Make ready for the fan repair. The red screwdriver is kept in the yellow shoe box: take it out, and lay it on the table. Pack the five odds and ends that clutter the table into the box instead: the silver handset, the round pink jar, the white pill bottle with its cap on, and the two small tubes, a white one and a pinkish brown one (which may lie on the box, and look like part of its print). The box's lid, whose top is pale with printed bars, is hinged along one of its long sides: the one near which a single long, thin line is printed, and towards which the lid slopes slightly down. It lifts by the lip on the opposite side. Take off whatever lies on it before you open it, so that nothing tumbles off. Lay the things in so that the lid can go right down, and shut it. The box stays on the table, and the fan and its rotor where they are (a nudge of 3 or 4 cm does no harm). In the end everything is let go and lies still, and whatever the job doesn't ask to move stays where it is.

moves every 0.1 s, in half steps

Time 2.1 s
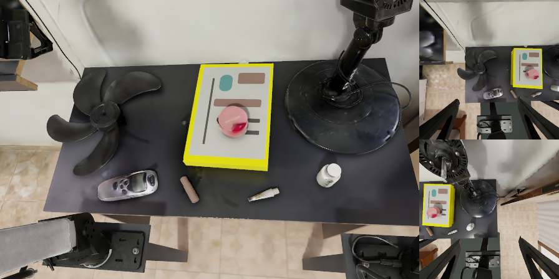C566 R593581317502589545600501493092 L420576325503585552600499497092

R475516503498494498500
R449532505498488498500
R433542505498484496500
R432538501501486494500
R434534501501488494500
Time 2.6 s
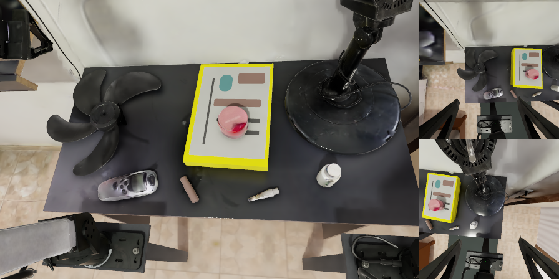C566 R580589319497591542600500507092 L420576325503585552600499497092

R435536503501490494500
R437538505501490494500
R439540506501490494500
R439538506501490494500
R463524504
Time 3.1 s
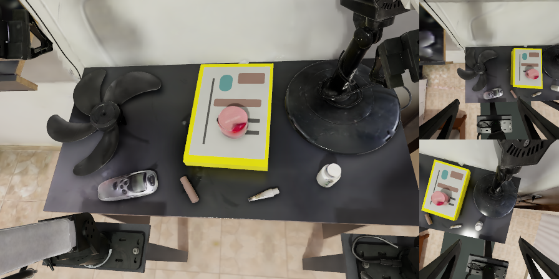C566 R567598320495592540598498519092 L420576325503585552600499497092

R463528506498496496500
R453536511498494496500
R436548511496488496500
R459536508496494496500
R461534508498494496500
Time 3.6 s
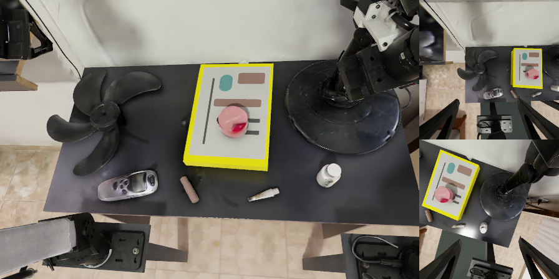C566 R555606321493593537596496527092 L420576325503585552600499497092

R453536511500492496500
R436546511498488496500
R459536508496492496500
R459534508496492496500
R451536511500490496500
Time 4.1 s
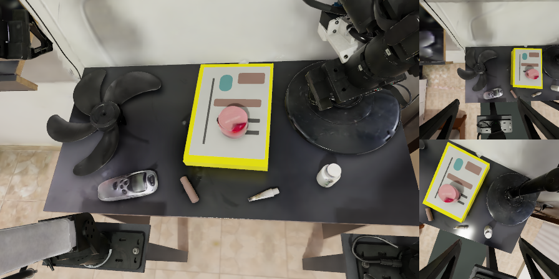C566 R546612322492593535594495535092 L420576325503585552600499497092

R434546511498486496500
R459536506496492496500
R459536508498492496500
R448536513500490498500
R432548511498486496500
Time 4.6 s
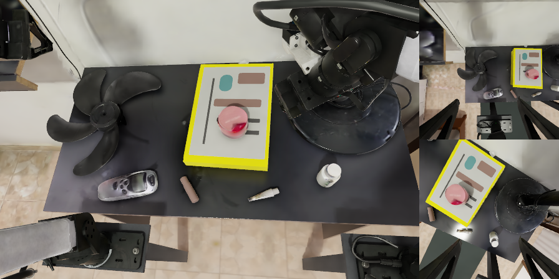C566 R534620324489594533590495544092 L420576325503585552600499497092

R455536507498490496500
R453530511500490498500
R444526516504488500500
R428538516502484500500
R446522516502488500500
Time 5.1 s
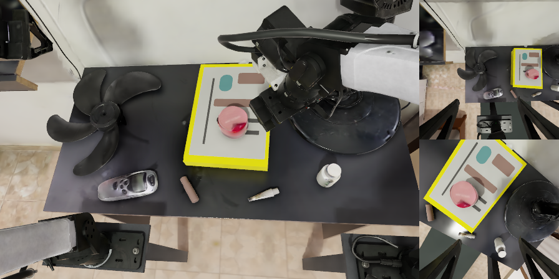C566 R523631324489595528585494552092 L420576325503585552600499497092

R444514520504488502500
R431514523506486503500
R421522522506482503500
R440520516504484502500
R450514517504486502500
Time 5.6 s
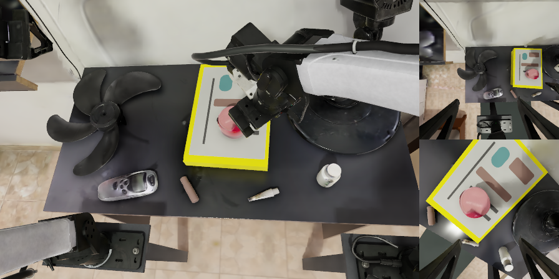C566 R513639325488596526580494559092 L420576325503585552600499497092

R450506519504488504500
R448506519504488504500
R452506513504488504500
R458502514504488504500
R462498514506490505500
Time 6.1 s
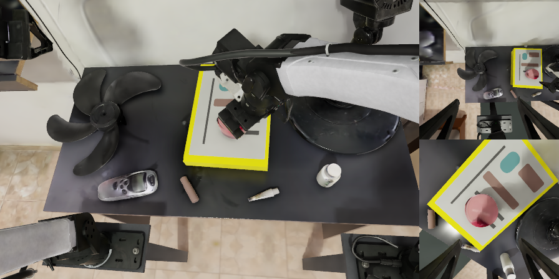C566 R507642327487596526577493563092 L420576325503585552600499497092

R464498514504490504500
R466498512504492504500
R467500510504492504500
R467500510504492504500
R471496511504492504500
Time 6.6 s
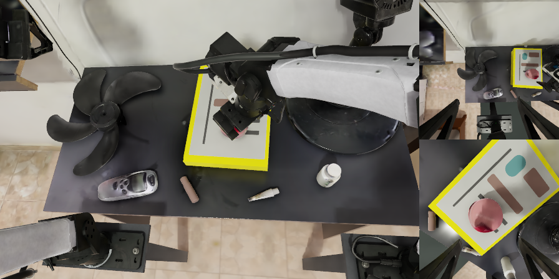C566 R504644327487596525576493565092 L420576325503585552600499497092

R475492511504494504500
R479488512504494504500
R479488510504496504500
R481490508504496504500
R481492508504496504500
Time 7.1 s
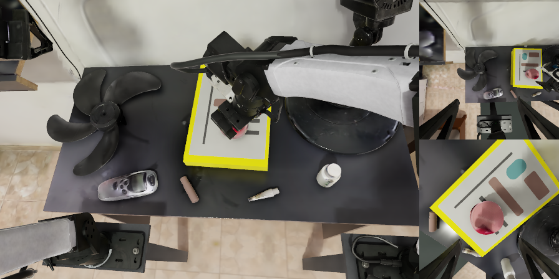C566 R503644328486596526575493566092 L420576325503585552600499497092

R485494506
R489496505
R494498501
R496500500
hold
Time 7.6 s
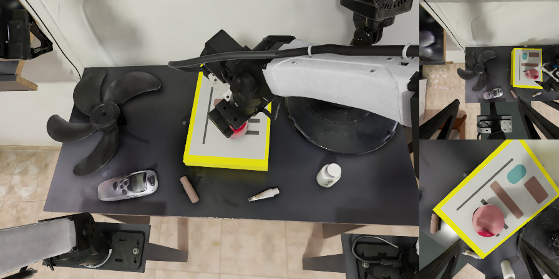C566 R501643329485595527574493567092 L420576325503585552600499497092

hold
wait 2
R496530504
R491560505
R496576500
R504584496493500493500
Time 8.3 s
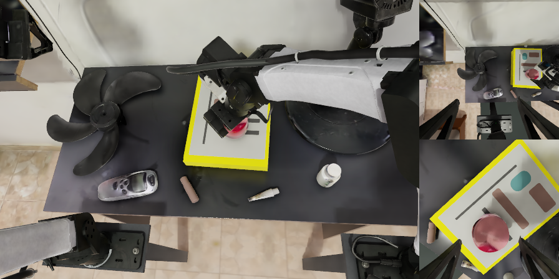C566 R497650332481594529574494567092 L420576325503585552600499497092

R504580500493500493500
R504566502493500493500
R506550503494500495500
R506524505498500498495
R503504506500500500495
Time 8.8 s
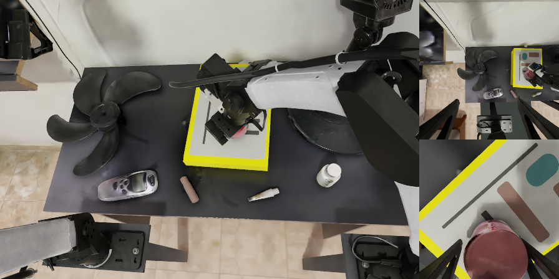C566 R497661332484595526573494568089 L420576325503585552600499497092

R504498502500502500494
R504498502500502500494
R504498502500502500494
R506498505500502500494
R504498502500502500494
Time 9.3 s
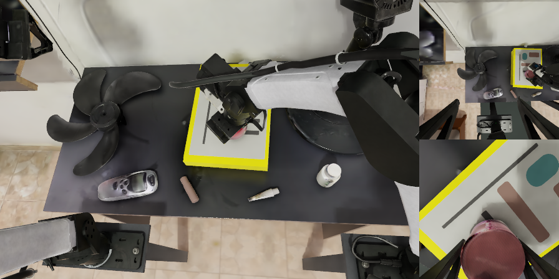C566 R497661332484595526573494568078 L420576325503585552600499497092

R502498502500502500494
R502498500500500500494
R502500500500500500494
R502498500500500500495
R502500500500500500495
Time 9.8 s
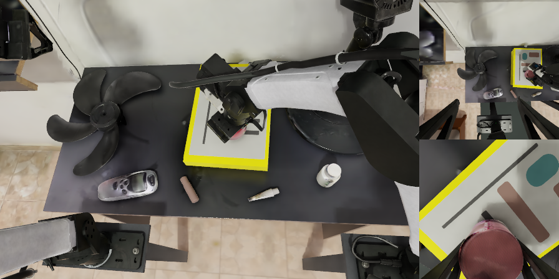C566 R497661332484595526573494568075 L420576325503585552600499497092

R502484500500500500507
R502468500
R502440500
R498414504
R491418511507500507500
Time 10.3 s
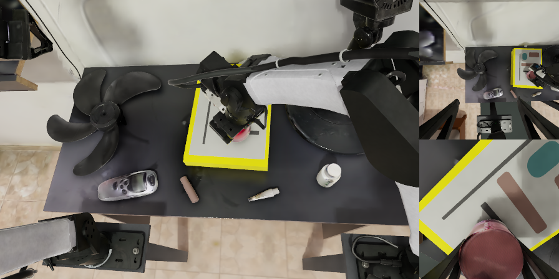C566 R499658330488597522573493568075 L420576325503585552600499497092

R484428518511500511500
R488448515509500509500
R495462508505500507500
R495464506505500507500
R495464508505500507500
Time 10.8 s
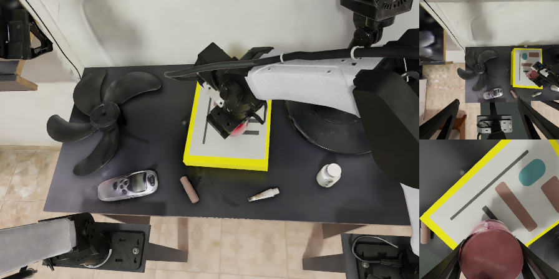C566 R497653331486596524573494568075 L420576325503585552600499497092

R495468506506500505500
R497478506
R498490504
hold
hold
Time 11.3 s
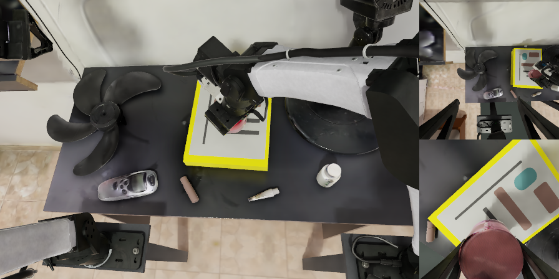C566 R497650331484595526573494568075 L420576325503585552600499497092

hold
R500486496500502500500
R499474488
R494466477502504502500
R487462468503504506500
R485472448503506506500
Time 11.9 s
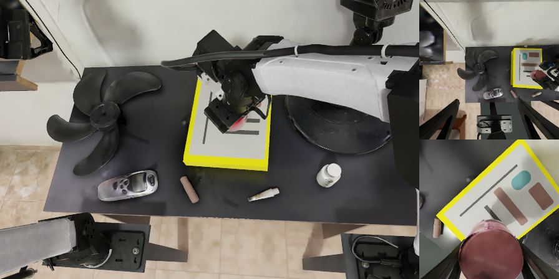C566 R496643329482595527574495567075 L420576325503585552600499497092

R488490424
R492518409496506500500
R494534407498508498500
R499538411498510498500
R503544414498512498500
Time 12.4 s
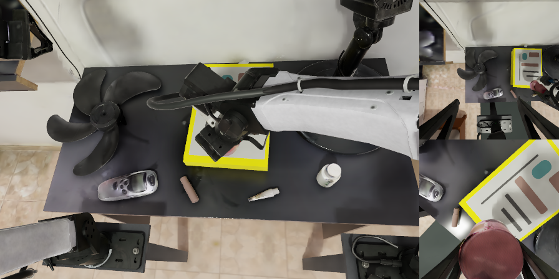C566 R492643312478594526574498568075 L420576325503585552600499497092

R505546418500512498500
R507550420500512498500
R507560420498512496500
R506564424500512496500
R507562434500512496500
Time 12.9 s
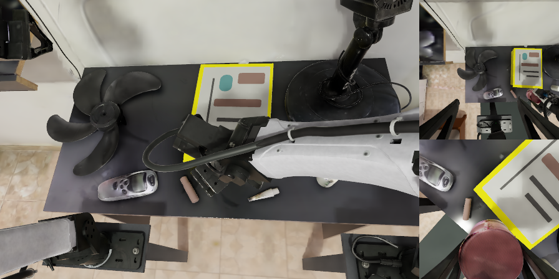C566 R489650297476593526575500566075 L420576325503585552600499497092

R512568447500512496500
R513576457500514496500
R520590468501512492500
R527604473499510488500
R534592482498508484500
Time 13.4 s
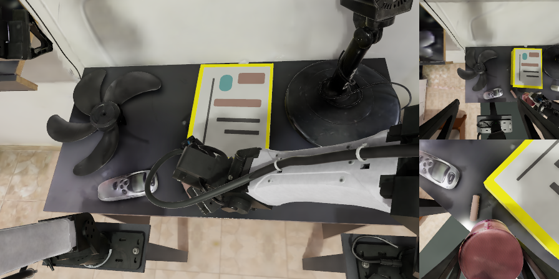C566 R486657291471591528577504564075 L420576325503585552600499497092

R540588484498506484500
R536580488499504488500
R538580486500504486500
R544582485498504482500
R540574486500504484500
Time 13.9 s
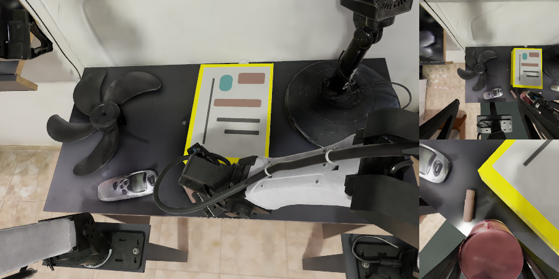C566 R487666290472592528578504562075 L420576325503585552600499497092

R538564486500504486500
R538560486500502486500
R538558486500502486500
R531554489500502484514
R527552491500502484514
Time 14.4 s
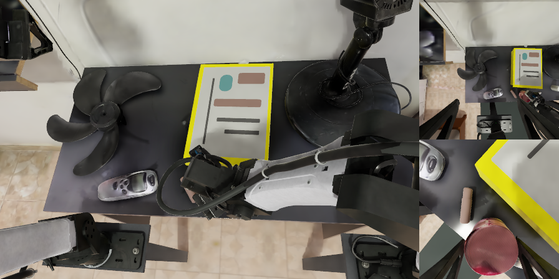C566 R488669290473592528578504562084 L420576325503585552600499497092

R519548494500502486508
R517542494500502486500
R517538494499502488500
R519538492501502488500
R523540492499502488500
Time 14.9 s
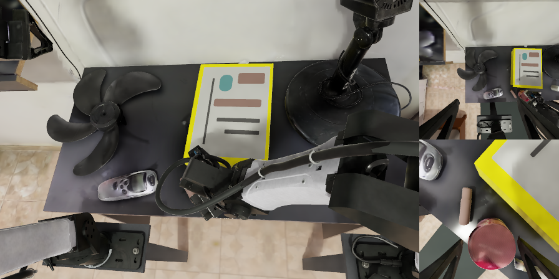C566 R487670290473592528578504562088 L420576325503585552600499497092

R523540492499502488500
R523540492499502488500
R519532492501502490500
R513518495501502494500
R508510497
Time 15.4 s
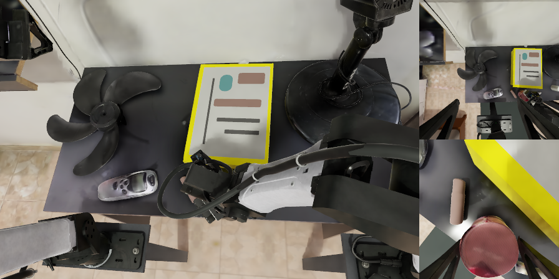C566 R489674289478593528579500562088 L420576325503585552600499497092

R508506499
R506506499
R506504499
R506504499
R506504499
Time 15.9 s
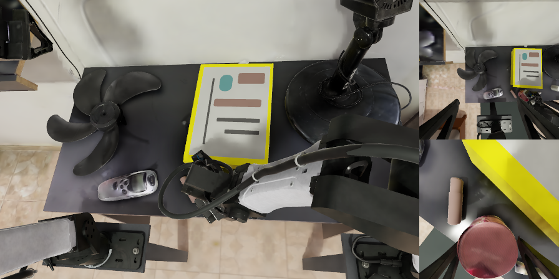C566 R490674289478593529579500561088 L420576325503585552600499497092

R504502498
hold
hold
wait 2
R492482503
R485464506
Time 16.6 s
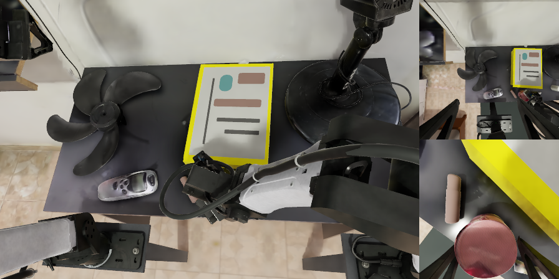C566 R491675289481594528579498561088 L420576325503585552600499497092

R483434506
R471402511503500508500
R470394517504502517500
R467396523506506523500
R487410529501512528500
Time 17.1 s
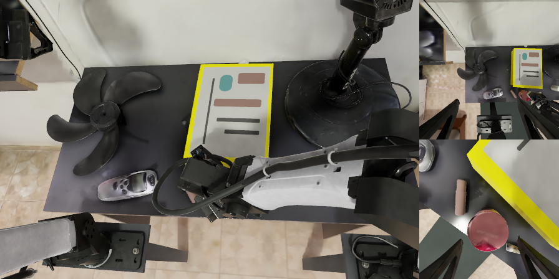C566 R491664289481594528579498561088 L420576325503585552600499497092

R504420535497520530500
R528428541490528535500
R538438540488530539500
R548450543484530538496
R552456544482528538500
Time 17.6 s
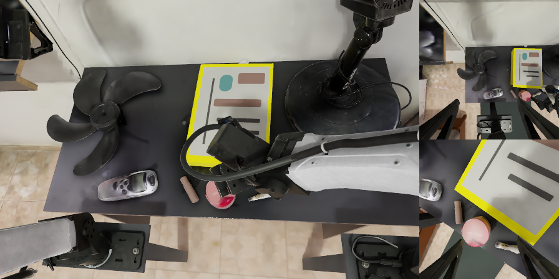C566 R500655299469590530589516543085 L420576325503585552600499497092

R531466528485516531500
R531470526485514531500
R535472532484516535500
R527472525487512527500
R527472529487512531495
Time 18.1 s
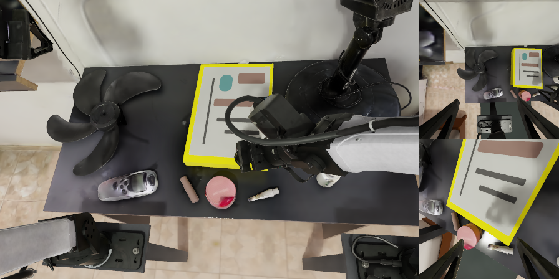C566 R510654307461588529591531527084 L420576325503585552600499497092

R528474535484514536495
R543478545480520540494
R543480545479518542500
R534478538479514542500
R527482529480510538500
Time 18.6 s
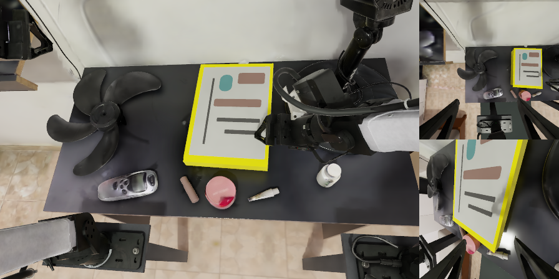C566 R520652318448580529585553507076 L420576325503585552600499497092

R518488520480506532500
R505492507485502525500
R503490506488500521500
R503488508490500521500
R507490511490502519500
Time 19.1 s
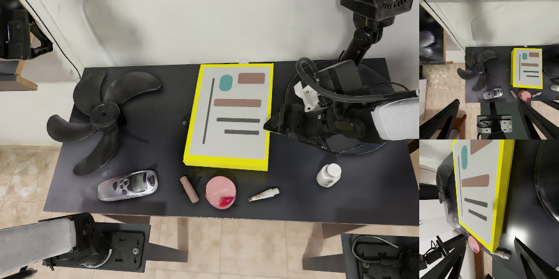C566 R525653322441576525578562496076 L420576325503585552600499497092

R505488513492500517500
R501484512494500517500
R500484516496500518500
R500482518496500516500
R500482518496500516500
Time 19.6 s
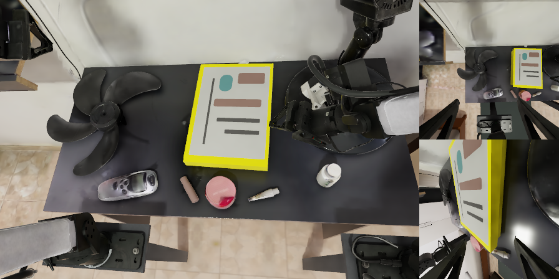C566 R528654323438575524575566491076 L420576325503585552600499497092

R494478515498500514500
R490476515501498512500
R488474515503498510500
R490476515503496510500
R490476517503498508500
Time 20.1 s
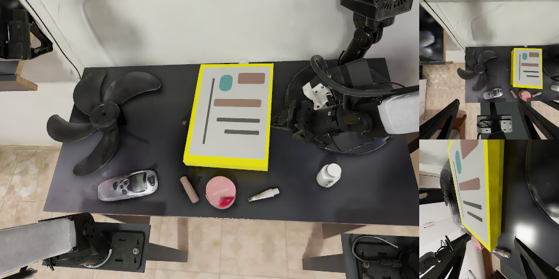C566 R528654323436574523573567489076 L420576325503585552600499497092

R490476517505498509500
R491480511503498506500
R495488506
R498490504
R500494502
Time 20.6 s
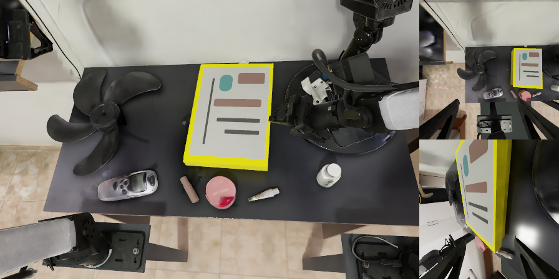C566 R527652325434571523571570490076 L420576325503585552600499497092

hold
hold
R479518504
R459540508
R449558507500500500500
R446574496494502495500
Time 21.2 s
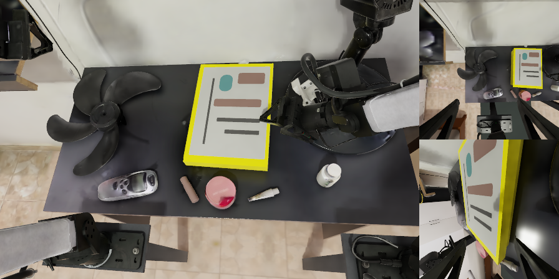C566 R521655327431568524569572493076 L420576325503585552600499497092

R448574500494504495500
R457562503497506494500
R470552503497506494500
R480536500497504494500
R482530500499504494500
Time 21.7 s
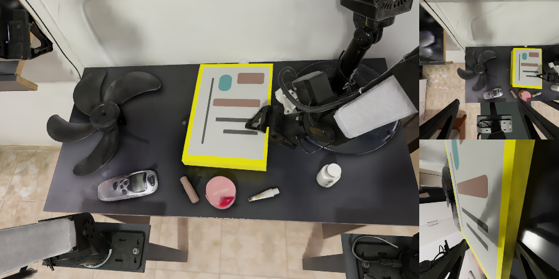C566 R513665327431569523569572491076 L420576325503585552600499497092

R492510501501504494500
R496496500
R498480498
R496466500
R493448505506502499500
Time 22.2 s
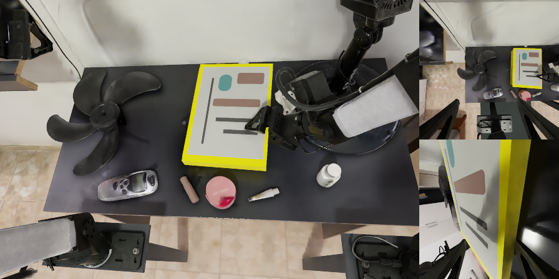C566 R513664326433571521571570488076 L420576325503585552600499497092

R491440509508500499500
R487432509510500501500
R481424510510500501500
R475418511512500501500
R470412513512502501500
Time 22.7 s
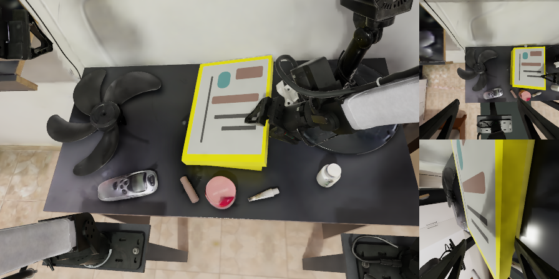C566 R513654326435573521572568487076 L420576325503585552600499497092

R462404512514502502500
R456396513516504500500
R446388516518506498500
R440384518518508498500
R425382520519512496500
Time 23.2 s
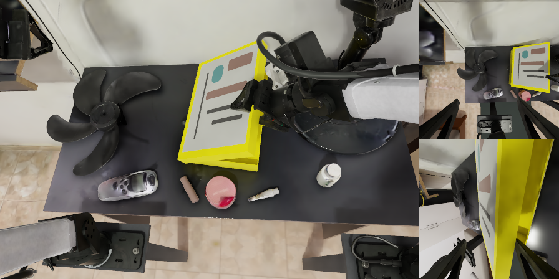C566 R504637327438574524574566488076 L420576325503585552600499497092

R415382521519514494500
R401388522521514494500
R393398523521516492500
R401434524517518490500
R413466525511518489500
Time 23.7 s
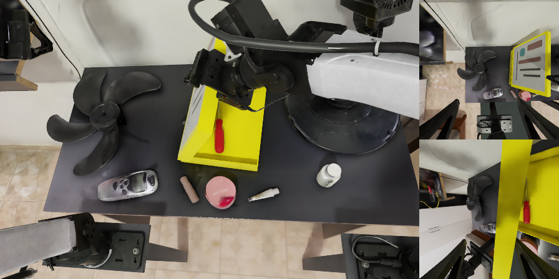C566 R484616328440573533575565493076 L420576325503585552600499497092

R423482522509518487500
R450492519509516491500
R444494516511514491500
R436496517509514491500
R420492517511512491500
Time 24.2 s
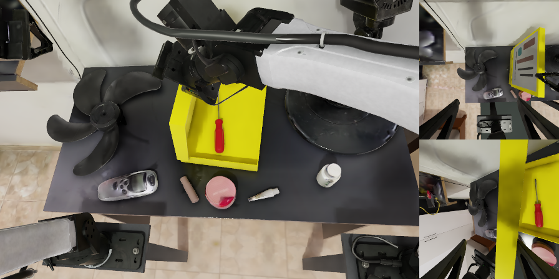C566 R471612331446575539578562490076 L420576325503585552600499497092

R438498513511510493500
R449504511511510493500
R457508509509510491500
R455510509509508493500
R461510508509508493500
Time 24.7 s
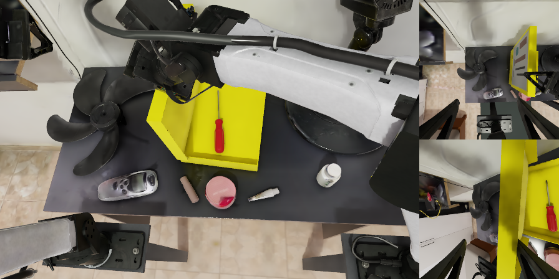C566 R459611333449575543580560490076 L420576325503585552600499497092

R467512507507508493500
R473512505507506493500
R473512505507506495500
R475512503507506495500
R475512503507506495500
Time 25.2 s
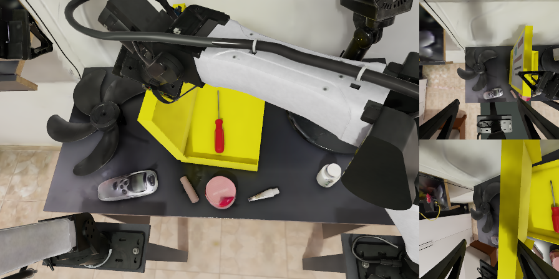C566 R454611334451575545580559489076 L420576325503585552600499497092

R475512503507506495500
R482510502507504495500
R488510501506504497500
R492510501506504497500
R492512499504504496500
R492512499504504496500
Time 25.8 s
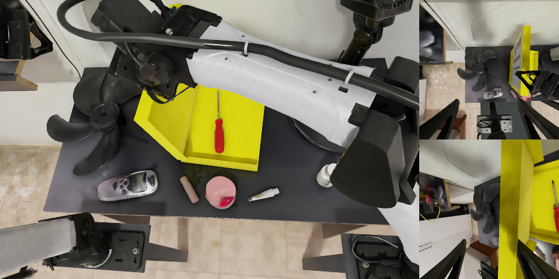C566 R452611334452575545580558489076 L420576325503585552600499497092

R492512499506504497500
R494510499504502496500
R496510500
R498510500
R500506502
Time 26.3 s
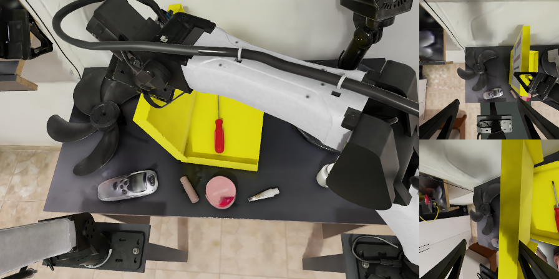C566 R451612333453575548581557489076 L420576325503585552600499497092

R502502504
hold
hold
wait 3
R515490496
R527478491
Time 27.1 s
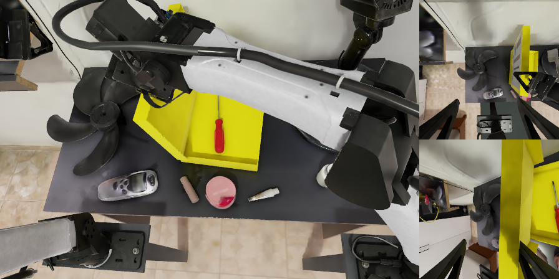C566 R451612334454575548581557489076 L420576325503585552600499497092

R549466479
R566448469
R567434471502498502500
R561434478502498504500
R570470481496494498500
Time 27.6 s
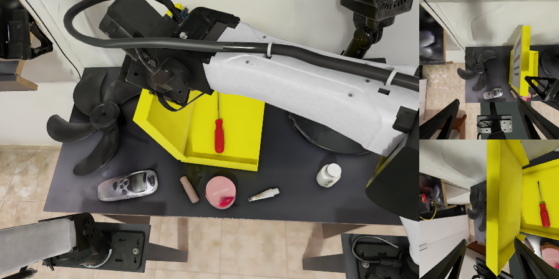C566 R461609329456577547583555488076 L420576325503585552600499497092

R583506479489492491500
R568512481489492493500
R560520480489490493495
R559528476487486491495
R555528478487486491500
